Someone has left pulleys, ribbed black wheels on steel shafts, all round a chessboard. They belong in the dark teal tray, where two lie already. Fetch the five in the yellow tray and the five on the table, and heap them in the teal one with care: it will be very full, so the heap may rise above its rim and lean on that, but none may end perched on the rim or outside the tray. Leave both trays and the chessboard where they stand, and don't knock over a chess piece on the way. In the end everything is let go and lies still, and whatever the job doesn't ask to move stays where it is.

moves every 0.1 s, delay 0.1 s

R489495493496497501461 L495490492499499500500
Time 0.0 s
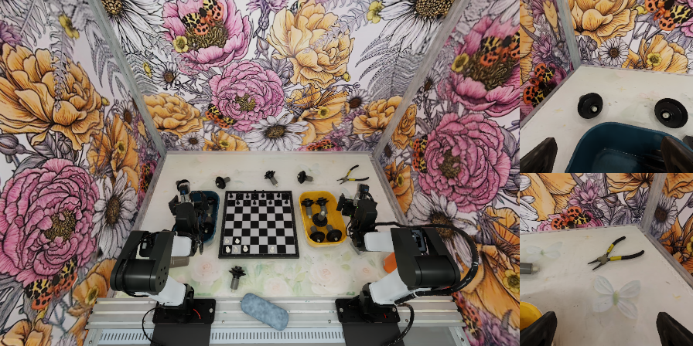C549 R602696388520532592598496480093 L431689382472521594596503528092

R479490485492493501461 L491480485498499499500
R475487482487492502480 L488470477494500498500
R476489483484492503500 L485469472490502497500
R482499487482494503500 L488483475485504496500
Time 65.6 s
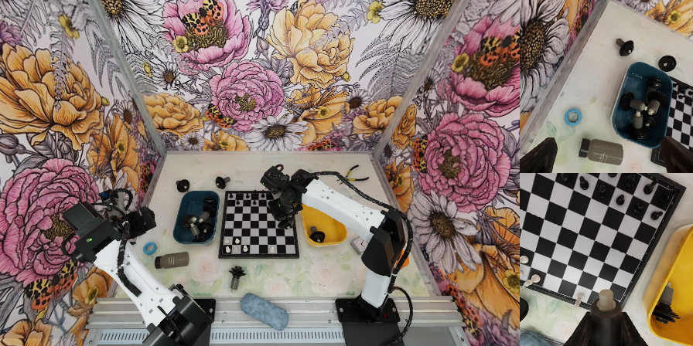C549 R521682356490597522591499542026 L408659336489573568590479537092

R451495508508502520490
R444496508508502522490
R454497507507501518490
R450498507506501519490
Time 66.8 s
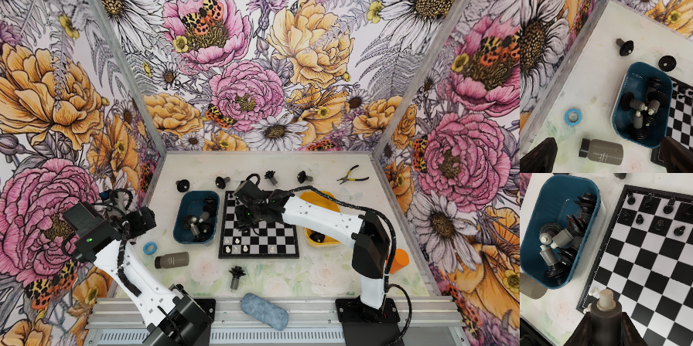C549 R485683354454583533586532540026 L408659336489573568590479537092

R444488509504500523490
R443484509505499522490
R440482510505498522490
R432484509505498522490
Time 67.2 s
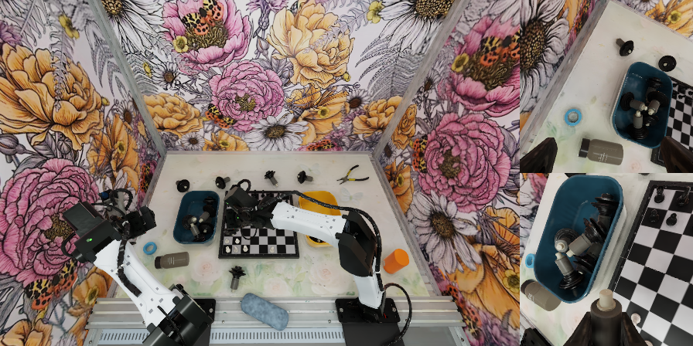C549 R473687354447578533583540539026 L408659336489573568590479537092

R444486507504497519490
R448494505504497516490
R451498506504497515490
R447499508504497515490
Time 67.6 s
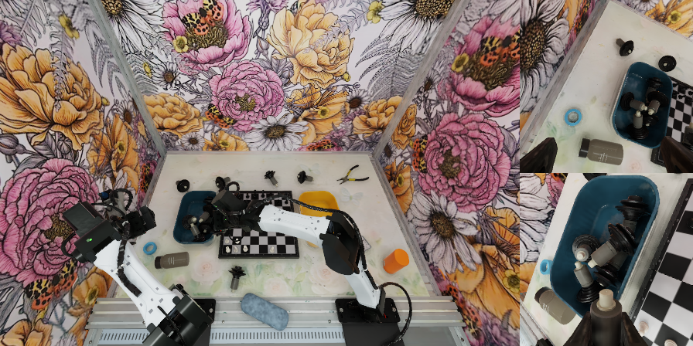C549 R460690354441574532579546540026 L408659336489573568590479537092

R452498506504497514490
R461499505504497513490
R468497505504497513490
R472500505504497512490
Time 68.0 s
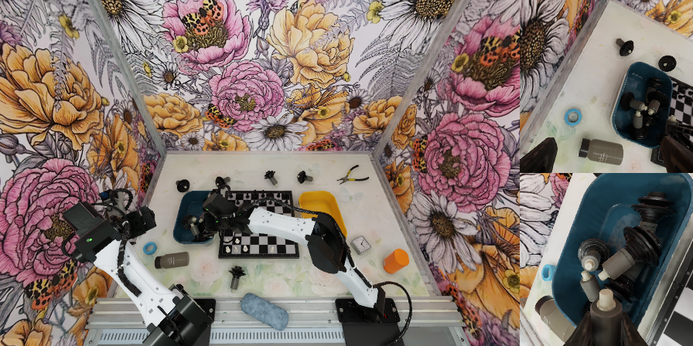C549 R453695354439572532578548541026 L408659336489573568590479537092

R474502505504497511490
R475504504503497510490
R478502503503498510490
R481503505503498509490
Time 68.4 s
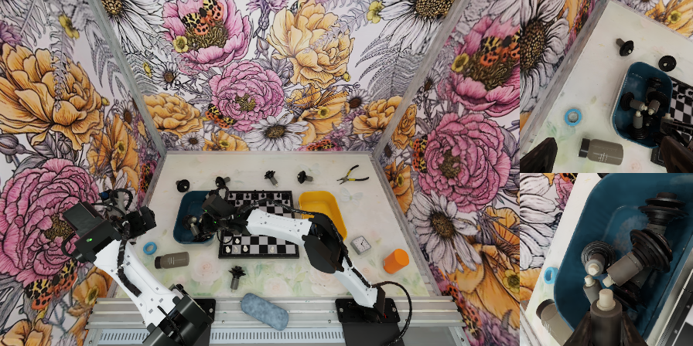C549 R451696355437570532576550542026 L408659336489573568590479537092

R485503507503499508490
R486504509503499508490
R488506511503499508490
R487505509503499508490
